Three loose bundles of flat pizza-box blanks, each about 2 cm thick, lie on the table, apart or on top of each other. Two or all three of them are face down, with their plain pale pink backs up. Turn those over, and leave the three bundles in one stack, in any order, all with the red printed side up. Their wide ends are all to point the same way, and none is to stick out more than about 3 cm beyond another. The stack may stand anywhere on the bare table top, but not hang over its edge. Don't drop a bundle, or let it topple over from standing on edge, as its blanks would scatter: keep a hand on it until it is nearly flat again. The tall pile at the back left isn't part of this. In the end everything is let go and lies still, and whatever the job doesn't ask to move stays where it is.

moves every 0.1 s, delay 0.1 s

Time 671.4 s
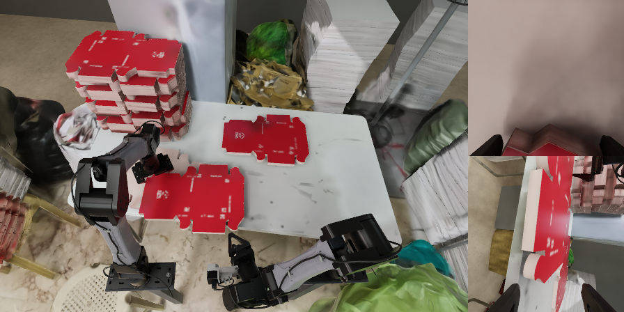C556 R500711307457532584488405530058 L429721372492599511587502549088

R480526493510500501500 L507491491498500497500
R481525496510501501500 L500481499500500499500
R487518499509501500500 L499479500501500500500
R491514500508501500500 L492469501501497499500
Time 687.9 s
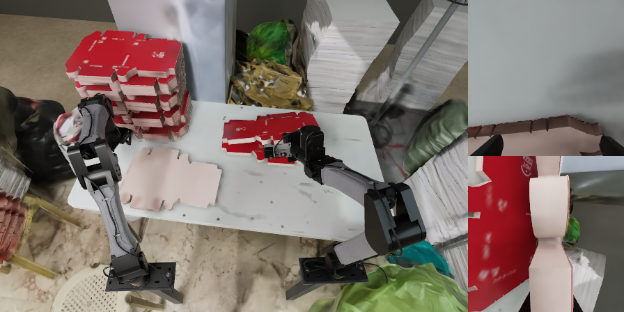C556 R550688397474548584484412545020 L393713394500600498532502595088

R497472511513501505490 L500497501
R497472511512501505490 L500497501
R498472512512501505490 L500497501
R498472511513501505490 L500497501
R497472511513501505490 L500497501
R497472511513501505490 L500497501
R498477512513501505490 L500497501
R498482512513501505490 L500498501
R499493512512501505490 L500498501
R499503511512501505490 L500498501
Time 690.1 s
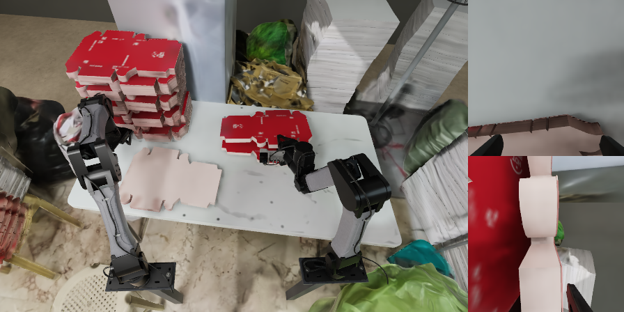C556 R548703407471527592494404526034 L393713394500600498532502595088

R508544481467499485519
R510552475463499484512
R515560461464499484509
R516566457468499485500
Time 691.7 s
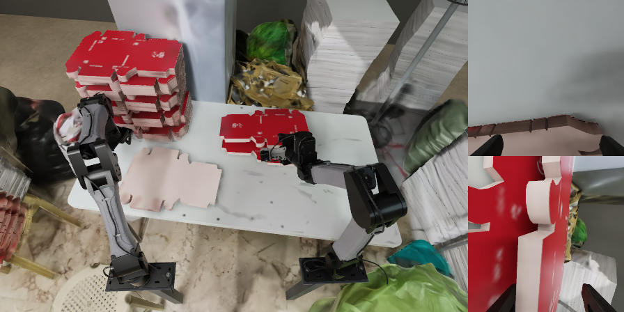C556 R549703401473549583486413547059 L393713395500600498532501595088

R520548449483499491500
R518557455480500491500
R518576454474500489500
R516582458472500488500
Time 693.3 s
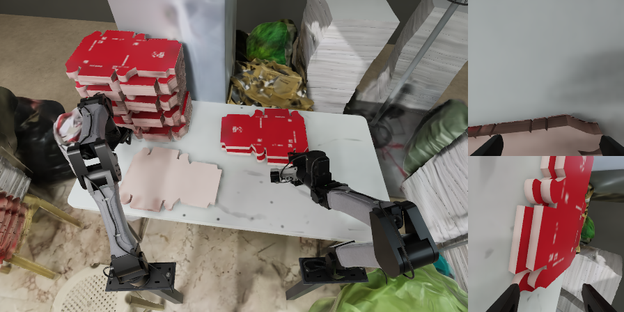C556 R557699379475554581483416551059 L393713395500600498532501595088

R506480480488500496500
R505498482487500496500
R505510482487500496500
R504513484489500497500
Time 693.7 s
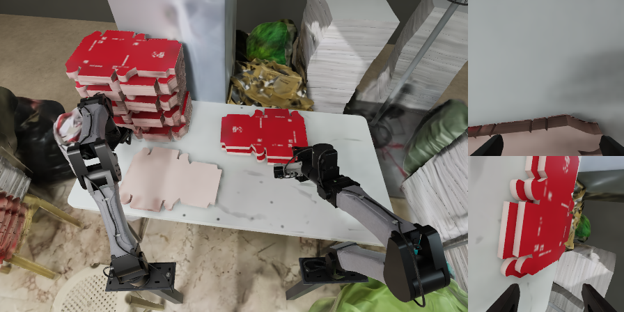C556 R557692377475556579482417553059 L393713395500600498532501595088

R503508487491500498500
R502505489493500498500
R502504490493500498500
R502503491494500499500
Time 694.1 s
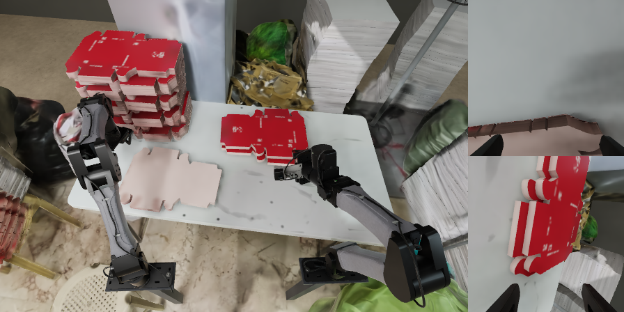C556 R558693376476559577481419556059 L393713395500600498532501595088

R502503493495500499500
R502506493495500499500
R501507494496500499500
R500504497
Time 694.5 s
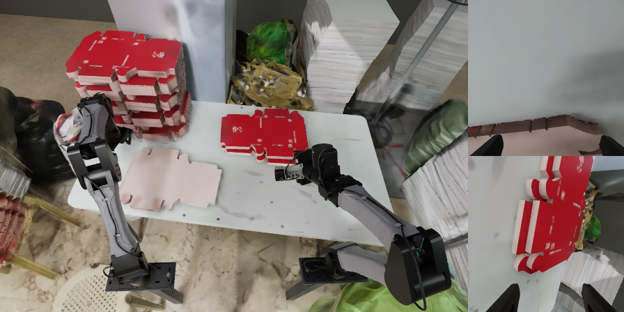C556 R558693374477562575480422559059 L393713395500600498532501595088

hold
hold
hold
hold
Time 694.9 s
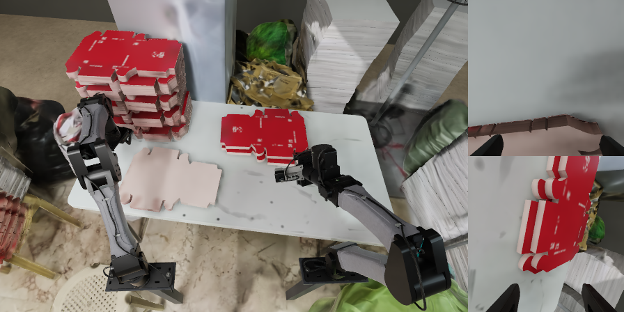C556 R558694374477563574480422560059 L393713395500600498532501595088

hold
R497499497 L500507499
R493500493 L500514499
R485500486500502500500 L501527498
R479503479 L500537500
R479507475498503499500 L501536502
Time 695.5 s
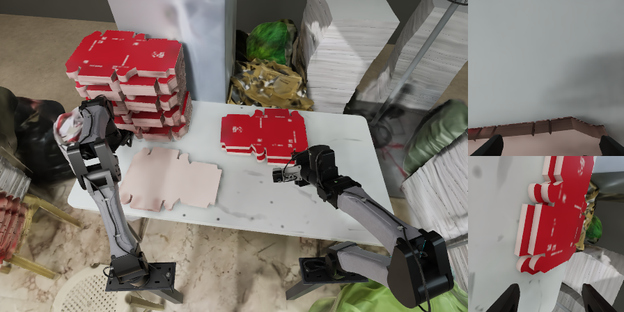C556 R553692371476561575480421558059 L393718392501600496532504595088

R483510474498505499500 L502528505503499501500
R486513474497507498500 L505518505504499502500
R488516473497507497500 L509510503503499502500
R489518473497508497500 L512504502503499501500
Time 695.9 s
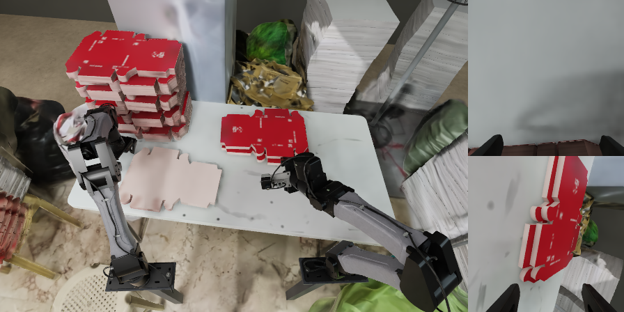C556 R544690364476560576481420557059 L394724391501600495531504595088

R491517473497508497500 L514502502503500501500
R492516473498508497500 L519505493500499500500
R493517473498508496500 L523509486497499498500
R493516474499508496500 L529512477495498497500
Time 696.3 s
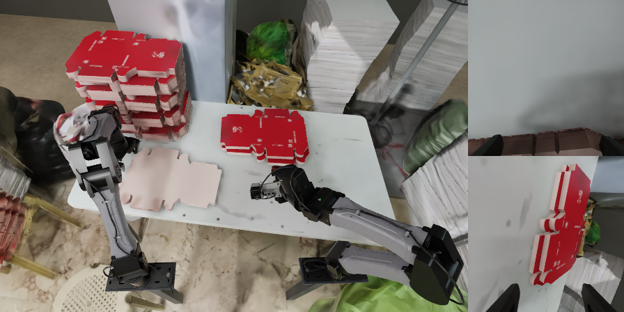C556 R537691355478561576483420558059 L397723390500600498530502595088

R493516476499508496500 L538514466491498495500
R499514485499508496500 L537514467489500494500
R498511485500508496500 L541515463488500493500
R495508483502507497500 L541517461488499494500
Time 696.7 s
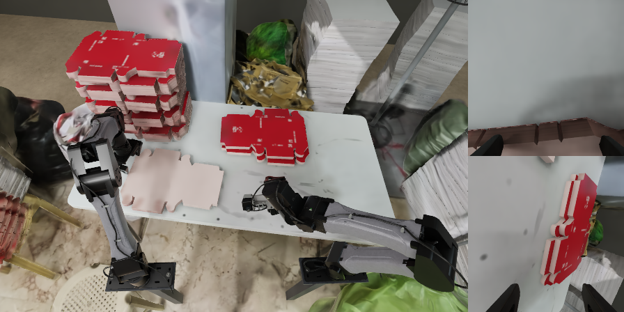C556 R533694349482562577484421560059 L403722386501600499529501596088

R489509477502506497500 L540517458490496495500
R490510476502506497500 L538518461491494496500
R492510476503507497500 L537518465492494497500
R493510476504507497500 L536517467493493498500
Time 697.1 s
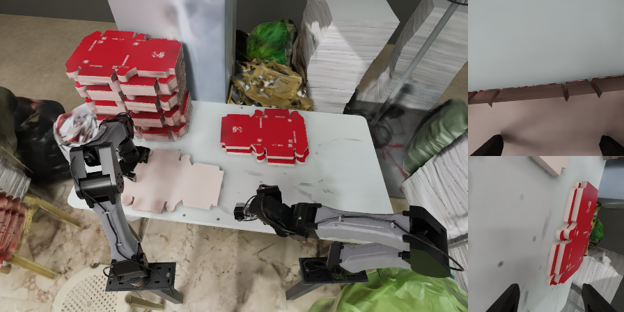C556 R526696340482561577484421559059 L413722376503600495526504597088

R495510476504507497500 L536517468494493498500
R496510477505507497500 L536517468494493498500
R497510477505507497500 L535516469494493498500
R497510477506506497500 L534516470495492499500
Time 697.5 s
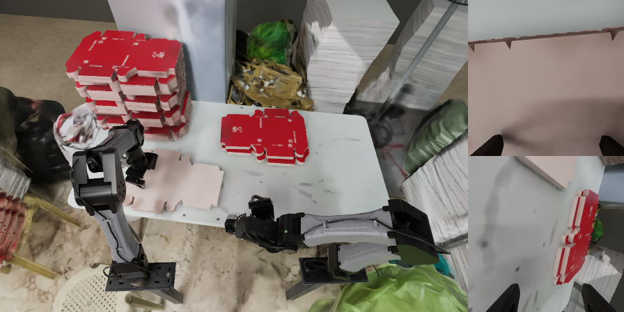C556 R521698332484560579485420558059 L421722370503600495522504597088

R497511477506506497500 L534516470495492499500
R498511477507505497500 L534515470495492499500
R499511477507505496500 L534515472495492499500
R499510477508505496500 L534514472495492499500
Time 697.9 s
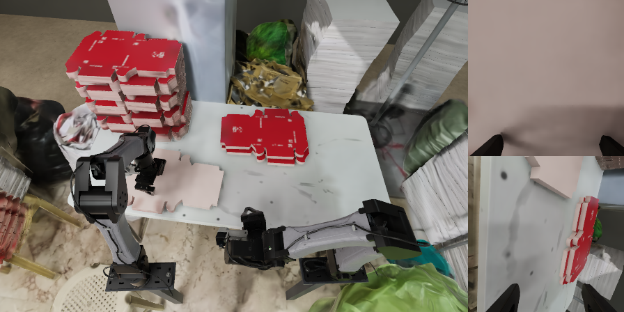C556 R514701322484557580489418556059 L432722363503600496516504599088

R500511478508505496500 L533514473495492499500
R501512478509504496500 L533514473496492499500
R502513479510504496500 L533513474496491499500
R501513480511504495500 L533513474496491499500
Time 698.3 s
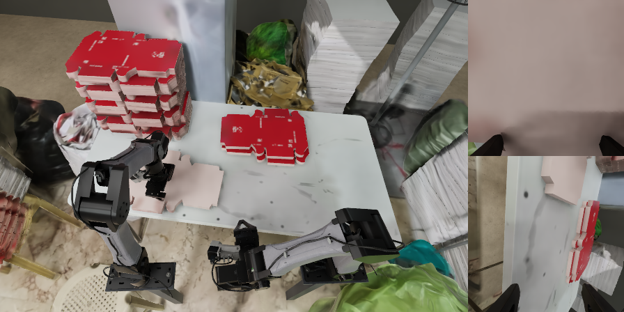C556 R510704314485555582492417555059 L440722358503600497512503599088

R500514482511504495500 L533512476496491499500
R500515484512503495500 L533512477497491500500
R501517486512503495500 L532512478497491500500
R500518487513502495500 L532511479497491500500
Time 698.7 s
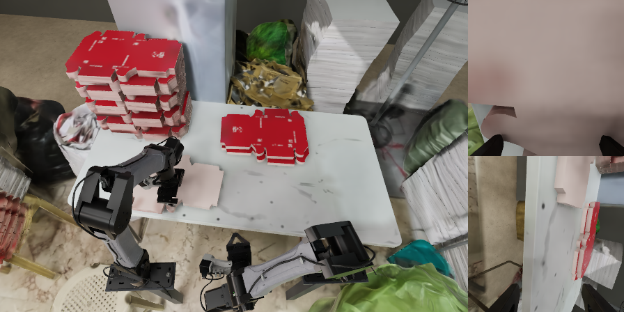C556 R504710305488551585496414551059 L452722352503600497507503600088

R499520490513502495500 L527511481497491500500
R498520491514502494500 L524511483498491500500
R498521493514502494500 L514510487498492500500
R498522494515501494500 L506510490498494501500
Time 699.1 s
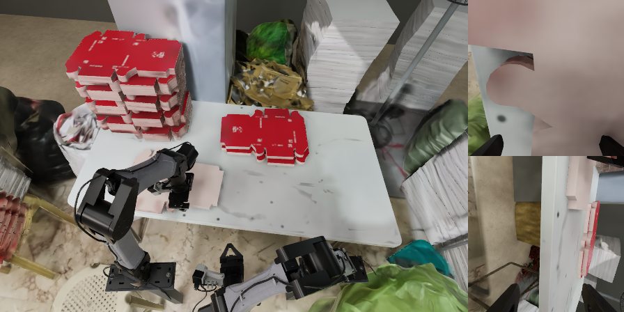C556 R499718300490546588500411546059 L461722348504600498502502600088

R500523497515501493500 L492501496500495503500
R500523498515501493500 L481492501501496505500
R503517500514500492500 L476479501501497505500
R505511501513499491500 L473469500499499505500
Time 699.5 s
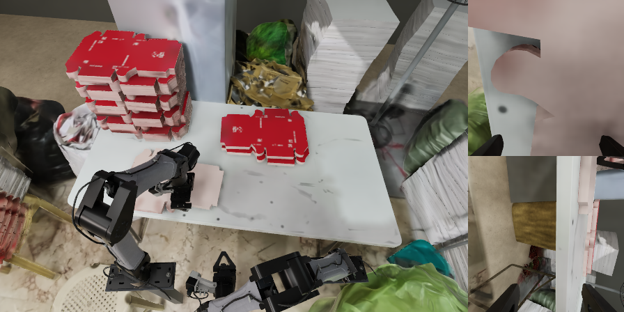C556 R494727297493540591505409540059 L460719349505600500498500600088

R508505503512498490500 L474468499498501506500
R509502504511497490500 L468472496497505506500
R512501505510497489500 L460478492495507506500
R513500505510496488500 L454480492494509506500
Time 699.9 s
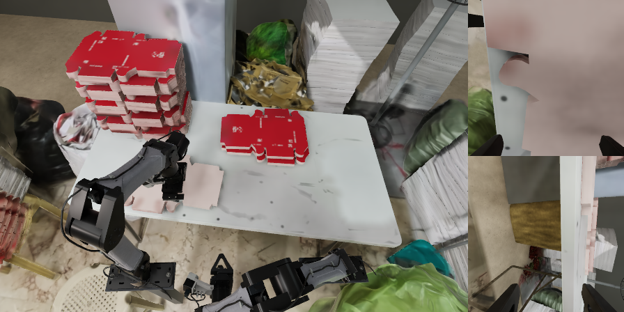C556 R493728297494538592507408538059 L454708352505600504498496600088

R512500504510496488500 L465487492495508506500
R512501504509496487500 L468486494495510505500
R512501504509496487500 L465485494495511505500
R511501504508497489500 L459480497496511505500
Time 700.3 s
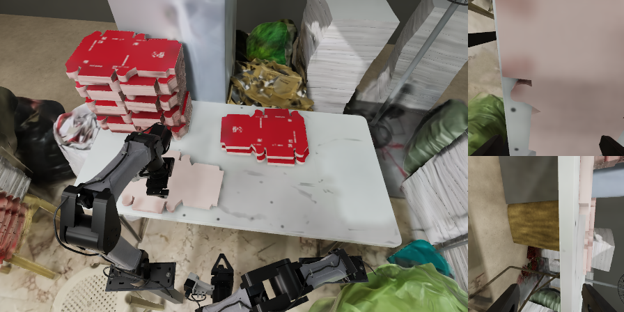C556 R494729297494535593504407535059 L443701353504600503504497600088

R509499504506498491500 L467487495496509504500
R507497503504499494500 L470488493495510504500
R505498502502499496500 L471489493494510504500
R503499502 L469486496495509504500
